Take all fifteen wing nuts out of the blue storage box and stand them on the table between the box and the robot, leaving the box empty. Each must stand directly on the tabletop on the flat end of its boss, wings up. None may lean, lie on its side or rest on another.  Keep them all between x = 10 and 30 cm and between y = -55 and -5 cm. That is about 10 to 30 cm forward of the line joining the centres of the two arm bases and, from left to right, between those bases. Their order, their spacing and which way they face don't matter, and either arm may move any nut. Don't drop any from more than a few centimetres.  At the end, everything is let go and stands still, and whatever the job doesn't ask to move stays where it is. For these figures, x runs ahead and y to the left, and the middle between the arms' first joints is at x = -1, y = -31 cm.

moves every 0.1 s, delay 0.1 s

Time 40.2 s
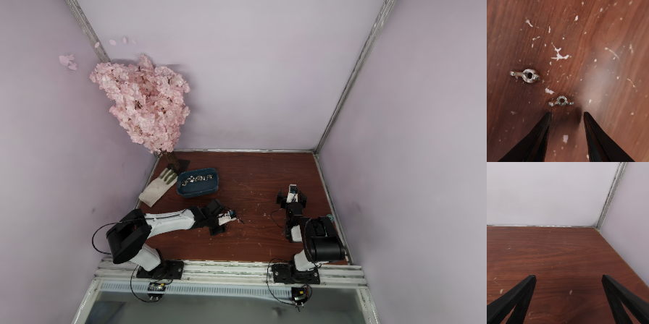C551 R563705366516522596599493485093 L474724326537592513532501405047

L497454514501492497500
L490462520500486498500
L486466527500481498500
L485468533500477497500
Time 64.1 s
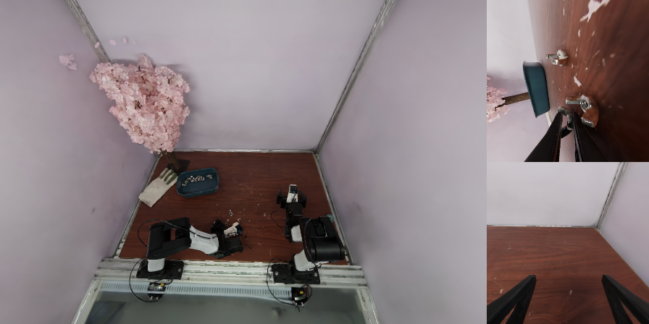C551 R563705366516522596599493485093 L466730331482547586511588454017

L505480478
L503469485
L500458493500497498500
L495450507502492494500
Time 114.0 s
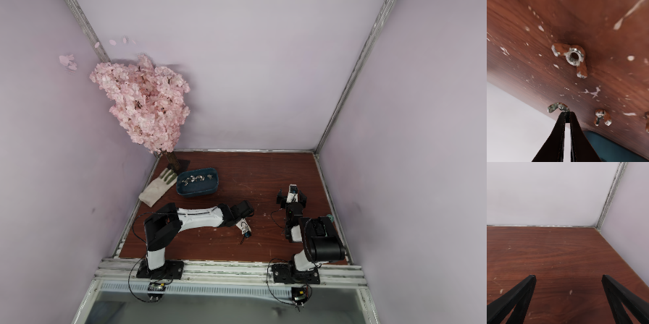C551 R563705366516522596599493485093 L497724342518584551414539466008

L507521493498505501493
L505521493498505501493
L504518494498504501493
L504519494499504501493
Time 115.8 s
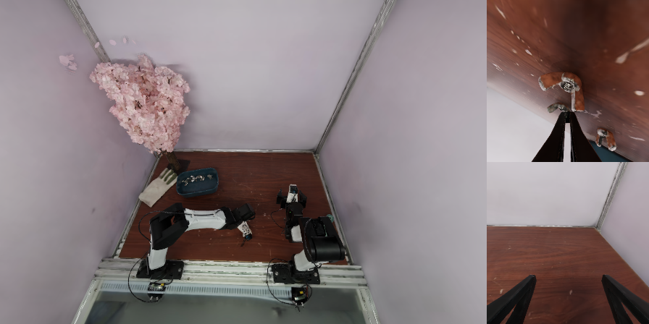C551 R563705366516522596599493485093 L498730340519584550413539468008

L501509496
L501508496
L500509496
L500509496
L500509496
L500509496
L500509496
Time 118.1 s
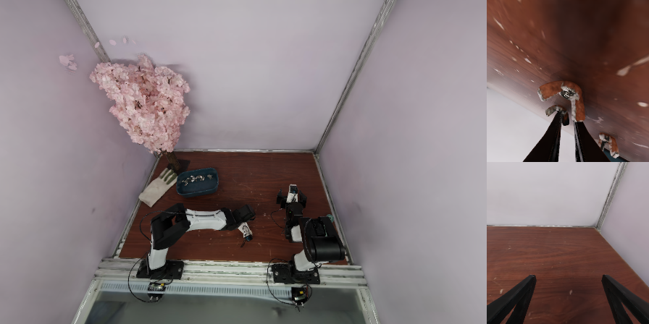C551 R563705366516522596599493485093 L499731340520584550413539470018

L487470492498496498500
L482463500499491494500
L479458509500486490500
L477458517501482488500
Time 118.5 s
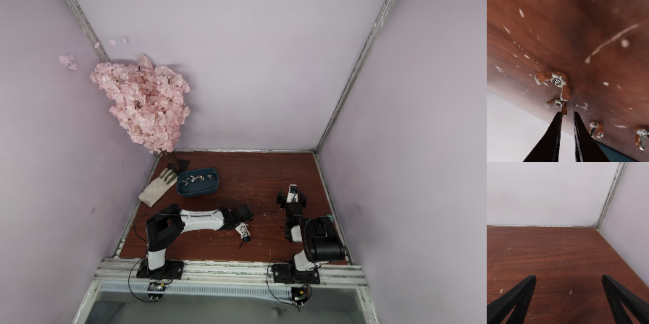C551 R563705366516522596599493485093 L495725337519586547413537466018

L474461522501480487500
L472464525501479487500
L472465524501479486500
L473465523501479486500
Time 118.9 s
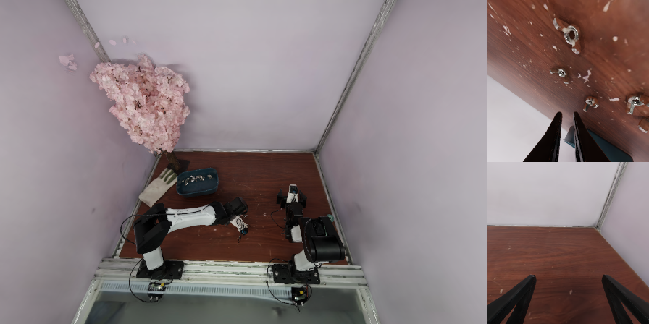C551 R563705366516522596599493485093 L488718344518585549424544451018

L473465523501479485500
L473465523501479485500
L473465523502479484500
L472466523502479484500
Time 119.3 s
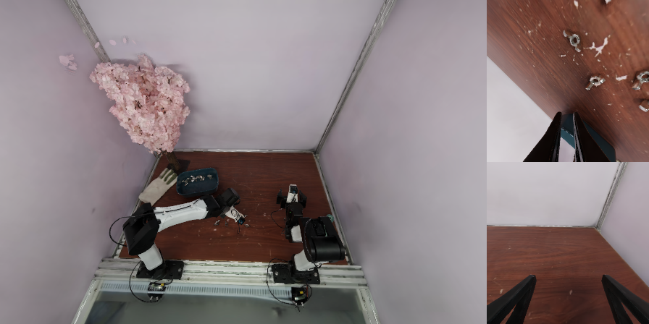C551 R563705366516522596599493485093 L480711350517584551440550438018

L472467524503479484500
L471469524503479484500
L471470525503478484500
L471471524504478483500
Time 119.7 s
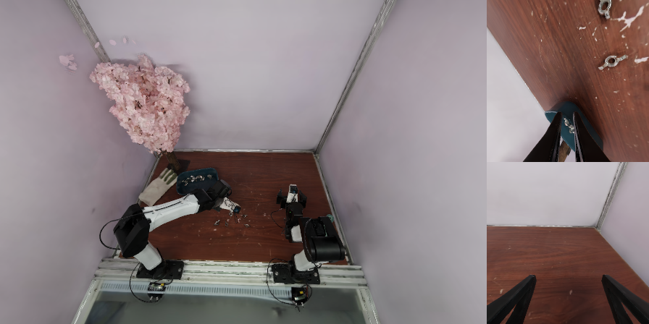C551 R563705366516522596599493485093 L472705358516583554459555427018

L470471525504478483500
L470472526505478482500
L470472527506477482500
L471475528507477482500
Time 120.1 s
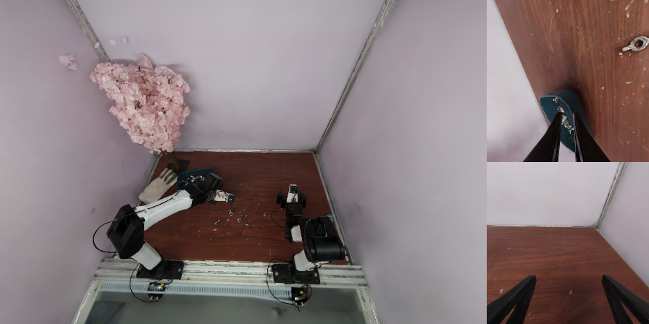C551 R563705366516522596599493485093 L462702365514582555481557420018

L472476529508477481500
L472477530509477481500
L471476531510477480500
L472477532511478480500
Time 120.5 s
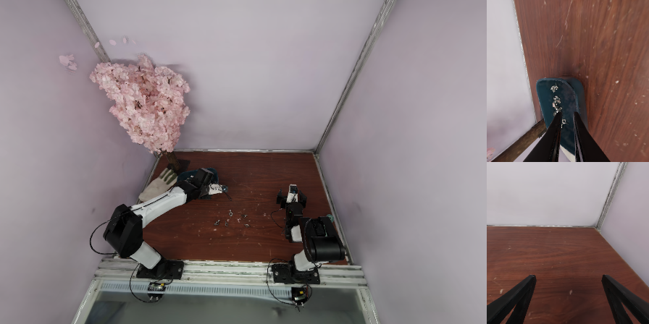C551 R563705366516522596599493485093 L453703372511581558505558419018

L472478532511478480500
L472480532512478481500
L472482533512478481500
L472486533512479482500
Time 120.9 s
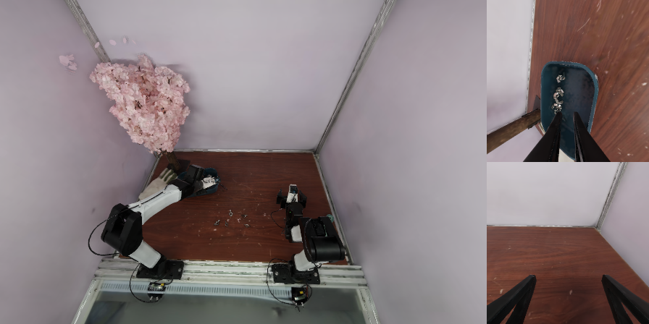C551 R563705366516522596599493485093 L443702379509578562530558424018

L472489534512479482500
L472494533511479483500
L472496533511479483500
L472496533512480484500
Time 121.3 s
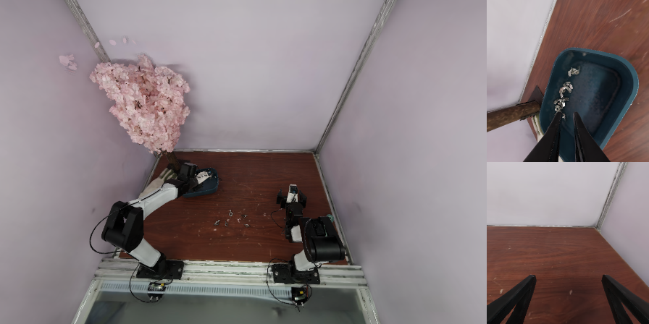C551 R563705366516522596599493485093 L434705386507575566551554434018

L472495533513481484500
L480491527512485488500
L485493524512488490500
L490494522511491492500
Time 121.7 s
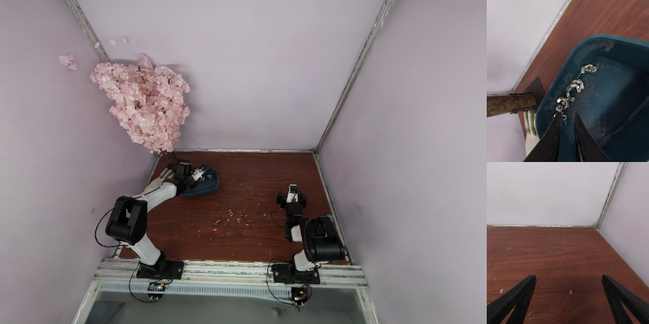C551 R563705366516522596599493485093 L428709392504572569565551444018

L490496521510492493500
L489496519509493495500
L490494517509494496500
L492492515509495496500
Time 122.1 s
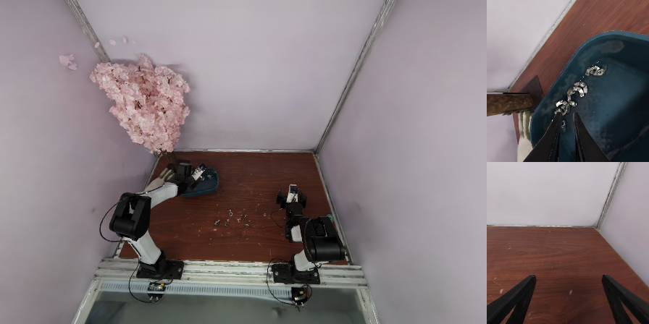C551 R563705366516522596599493485093 L427713395504571570569549447018

L493492514509495497500
L493493514509496497500
L493493514509496498500
L492492513508496498500
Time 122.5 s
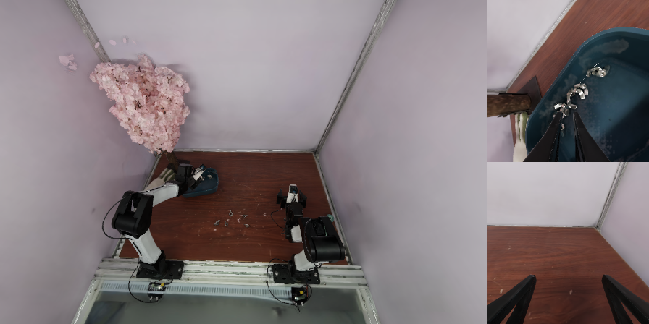C551 R563705366516522596599493485093 L427715396504570571570549448018

L492489512508496498500
L492486512508496498500
L493485511508496498500
L493486510508496498500
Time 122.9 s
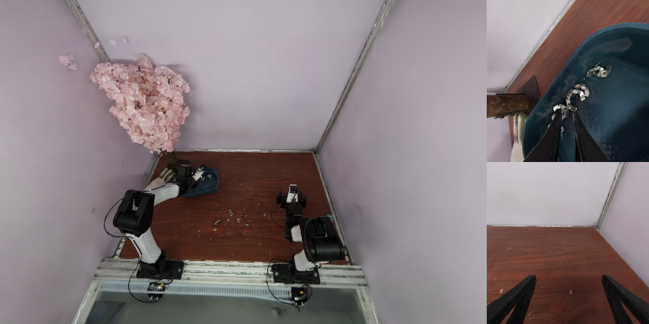C551 R563705366516522596599493485093 L427716397504570571570549448018

L493486510507496498500
L493486510507496498500
L493487510507496498500
L493486510507496498500
L493486510507496498500
L493486510507496498500
L493486510507496498500
L493486510507496498500
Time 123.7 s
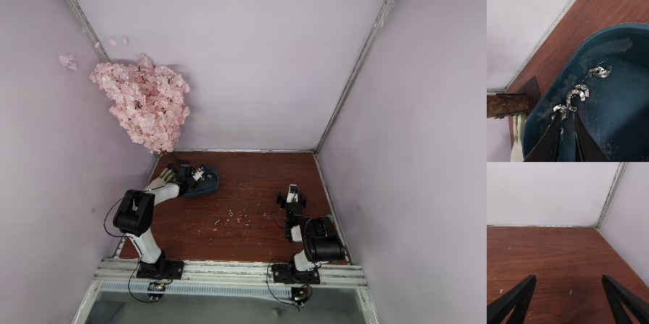C551 R563705366516522596599493485093 L426716397504570572571549449018

L494487509507497498500
L496489506505498499500
L498492504504499500500
L499494501
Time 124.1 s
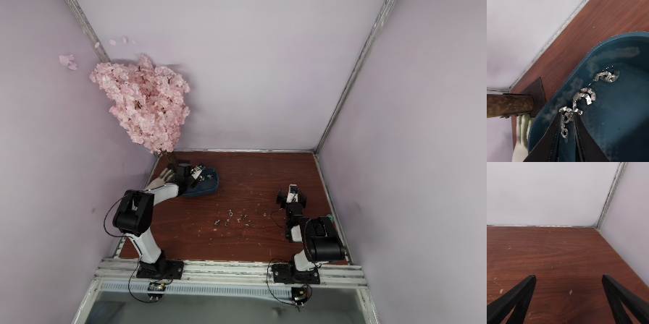C551 R563705366516522596599493485093 L425714399504567575572550452018

L499495501
L499496500
L499496500
L499496500
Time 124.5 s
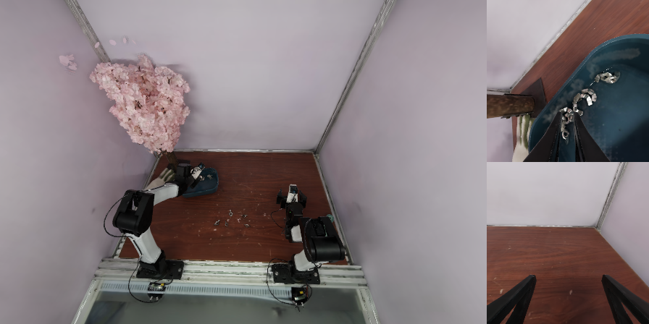C551 R563705366516522596599493485093 L425714399504566575573550453018

L499496500
L499496500
L499496500
L500496500
L500495500
L500495500
L499499501501500499500
L499503502502501498500
L498506502502502497500
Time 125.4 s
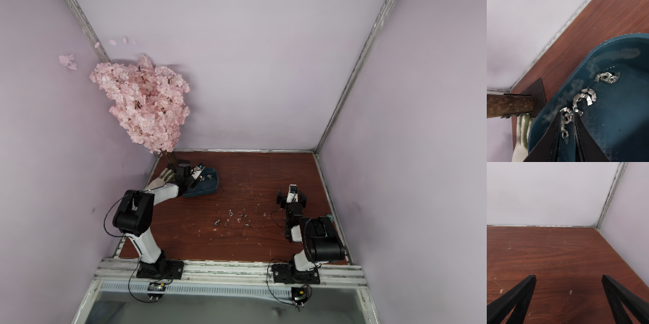C551 R563705366516522596599493485093 L425714399504565576573550453018

L498510503502503497500
L500511504502504497500
L502514504502504497500
L503514503501505497500
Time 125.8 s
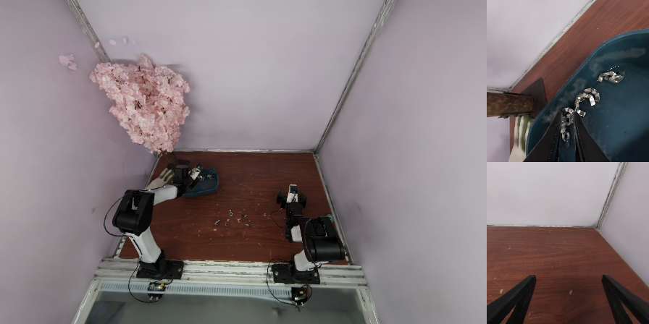C551 R563705366516522596599493485093 L423716400506563577574549454018

L503513503501505498500
L503512504502505498500
L503512504502504498500
L503513503501504499500
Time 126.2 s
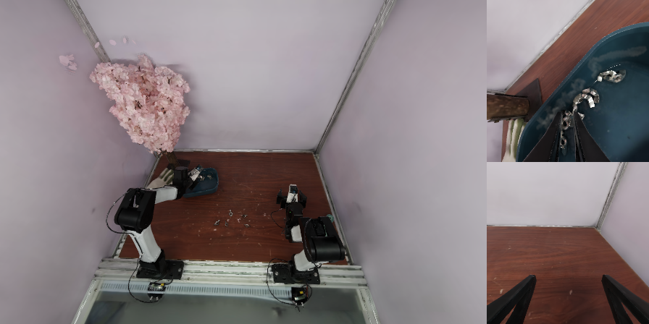C551 R563705366516522596599493485093 L423719400510562578575547453018

L503512504501504499500
L503510504501503499500
L502511504500503500500
L502511503
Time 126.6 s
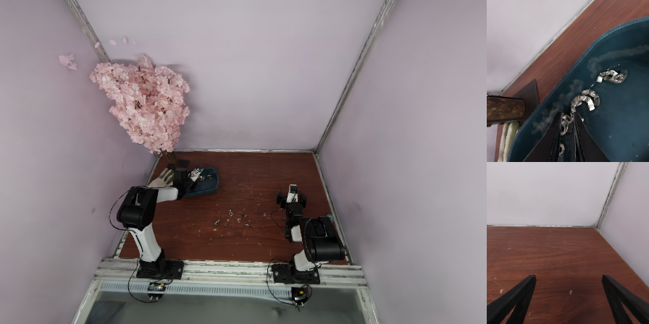C551 R563705366516522596599493485093 L424721401511561579575547453018

L502510502
L502507502
L502505502
L502504502
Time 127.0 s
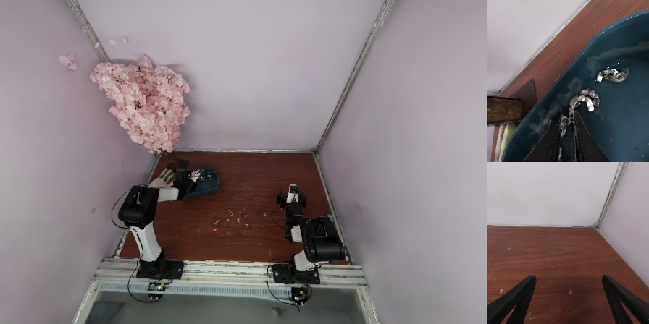C551 R563705366516522596599493485093 L424723402512561578575547453018

L502504502
L502505501
L502505501
L502504502
L502505501
L502505501
L502505501
L502505501
L502505501
L501504501
L501501502
L501499502
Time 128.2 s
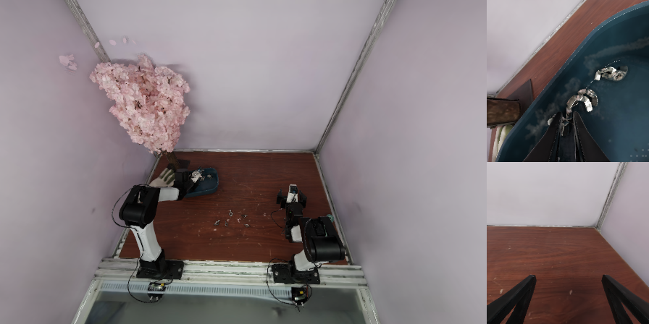C551 R563705366516522596599493485093 L424724401512562578574547451018

L501498502
L500498502
L500498502
L500498502
L500498502
L500498502
L500498502
L500498502
L500498502
L501500504
L502502505
L502504505
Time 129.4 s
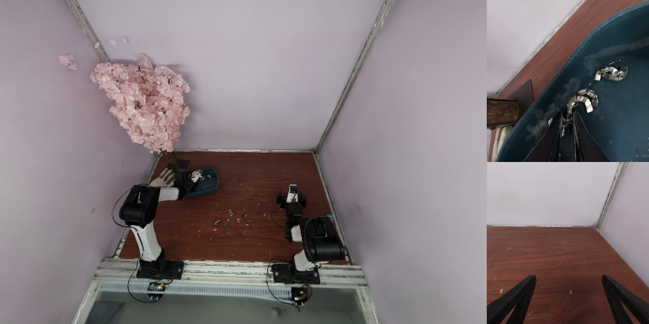C551 R563705366516522596599493485093 L424725402513562578573547451018

L502505504
L502504504
L502504504
L502503504
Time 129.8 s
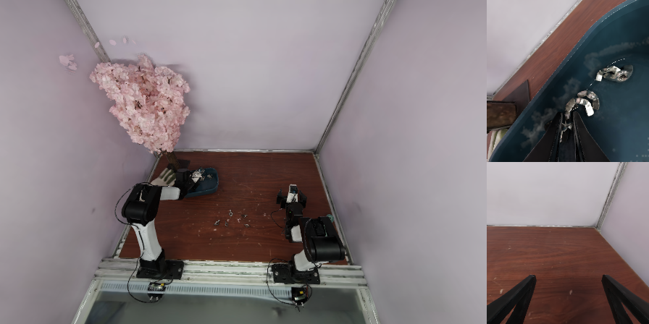C551 R563705366516522596599493485093 L424727403513562577573547451018

L502503504
L501502502
L501502501
hold
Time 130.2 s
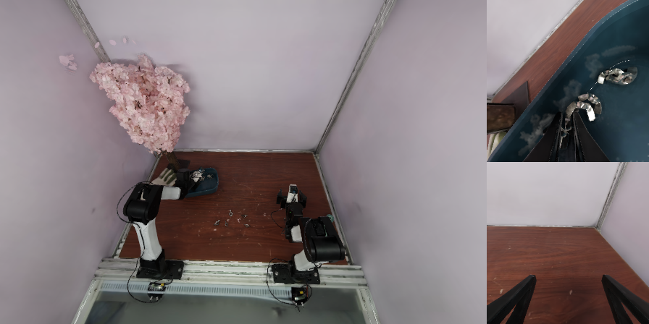C551 R563705366516522596599493485093 L425727404513561578573547451018

hold
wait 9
L500501499499500500482
L500501499500500500482
L500501499499500500493
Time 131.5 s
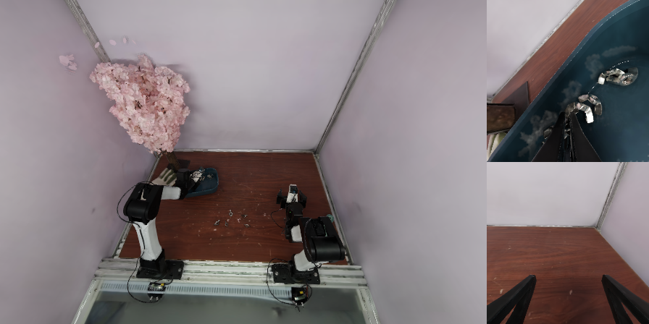C551 R563705366516522596599493485093 L425727404513561578573547451008

L500501499499500500493
L500501499499500500493
hold
hold
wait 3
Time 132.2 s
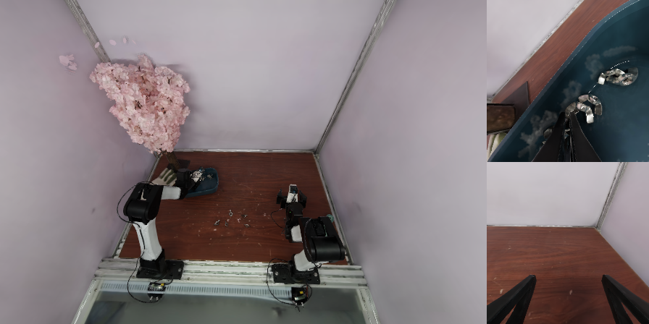C551 R563705366516522596599493485093 L425727404513561578573547451008

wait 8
L500496499
L500490499
L500483499
L500476499
L500468499
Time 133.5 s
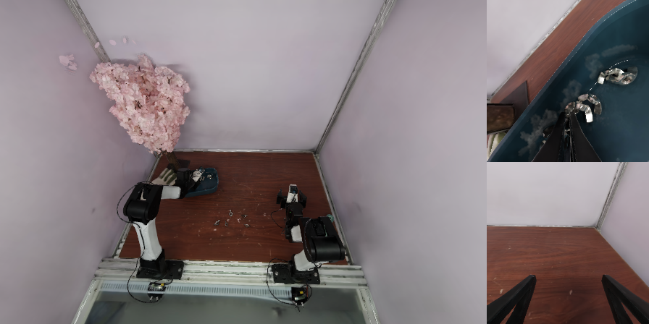C551 R563705366516522596599493485093 L425727404513564576573546449008

L500460502504500500493
L500455506506500499493
L501453508507500499493
L501461508507500499493
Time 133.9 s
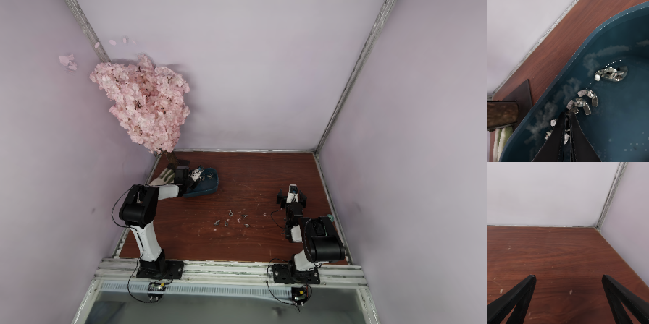C551 R563705366516522596599493485093 L424722403512566574573545448008

L501470507506500499493
L500477505506500499493
L501478506506500499493
L501476507507500499493
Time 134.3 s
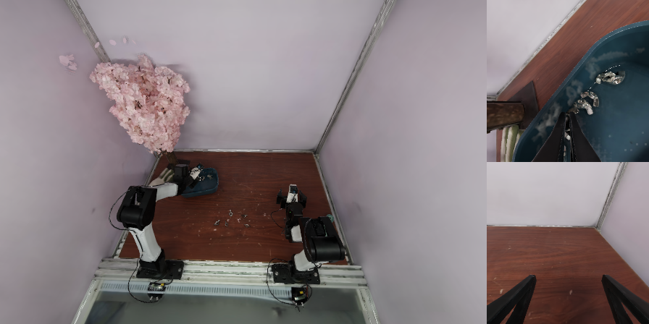C551 R563705366516522596599493485093 L424720402512567574573544448008

L501476507507500499493
L501475508508500499493
L501475508508500499493
L501475509508500499493
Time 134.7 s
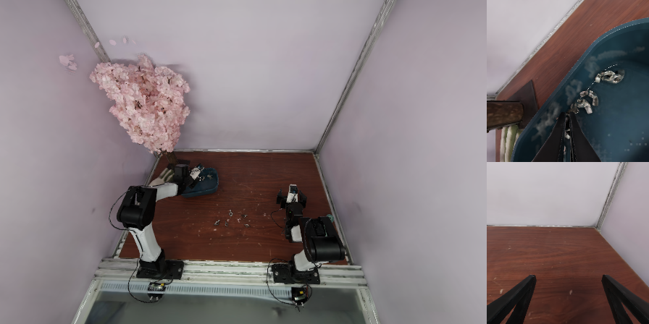C551 R563705366516522596599493485093 L424720402512567573573544447008

L501475508508500499493
L501475509508500499493
L501475508508500499493
L501475509508500499493
L501475509508500499493
L501475508508500499493
L501475509508500499493
L501475509508500499493
L501475509508500499493
L501475509508500499493
L501475509508500499493
L501476508508500499493
L501479508507500499493
L501486506505500499493
L501493504503500500493
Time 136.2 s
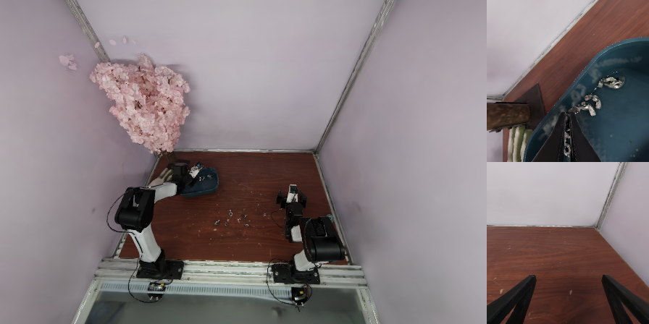C551 R563705366516522596599493485093 L425715403513563576573546450008

L501495503
L500495503
L500490503
L500484503
L501476502
L501473500502499499493
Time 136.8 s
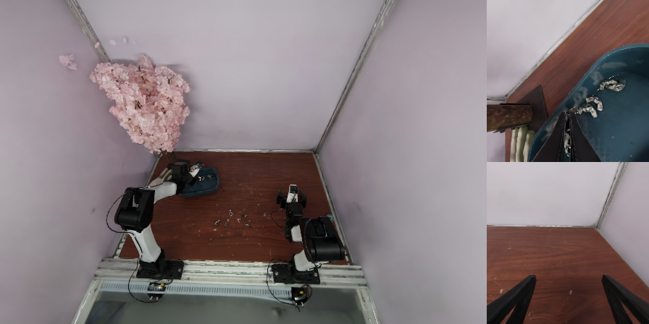C551 R563705366516522596599493485093 L425712404513562577573547450008

L505473494500499496493
L508477488498499494493
L515484481496498490493
L523489476495499486493
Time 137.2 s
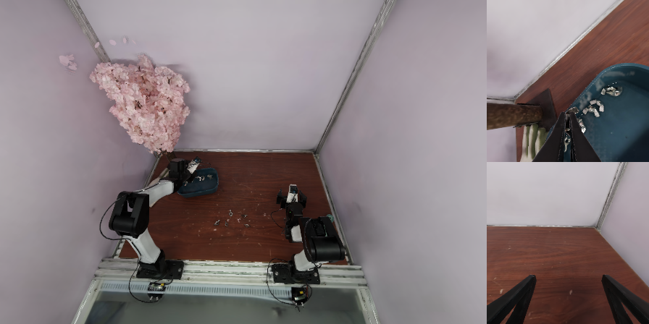C551 R563705366516522596599493485093 L425702403514560579576545453008

L529494472494499484493
L529500468493499483493
L528506466491499482493
L527506466490499482493
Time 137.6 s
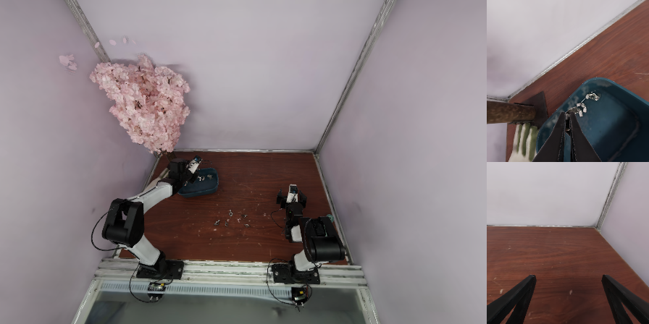C551 R563705366516522596599493485093 L433696396522558578582533452008

L528506466490499482493
L528505466490499482493
L529506466490498482493
L528507467489498482493
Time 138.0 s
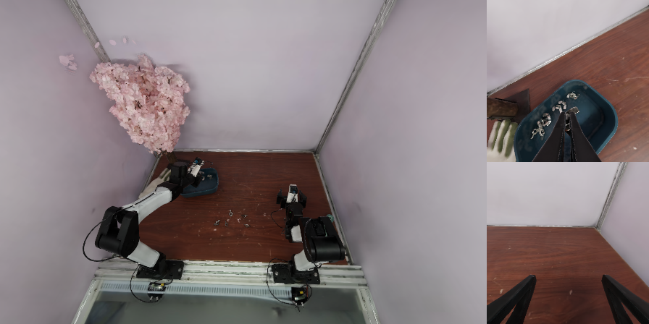C551 R563705366516522596599493485093 L441693387531558575586517452008

L527508467488498482493
L527509467488498483493
L526510466487498483493
L527512466487498483493
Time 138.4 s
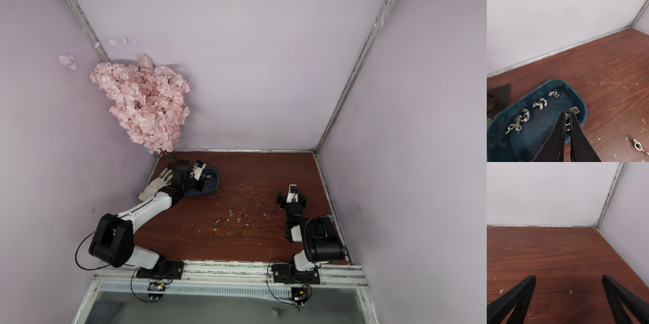C551 R563705366516522596599493485093 L450691378540557572588499452008

L526513466486498484493
L526514467486498484493
L526514467486498485493
L525515467485498485493
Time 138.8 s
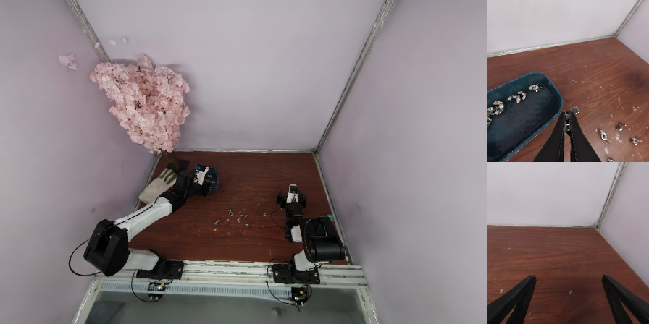C551 R563705366516522596599493485093 L458691369548557566586481453008

L525515467485498485493
L525516468485498485493
L524518468485498486493
L525518470485498486493
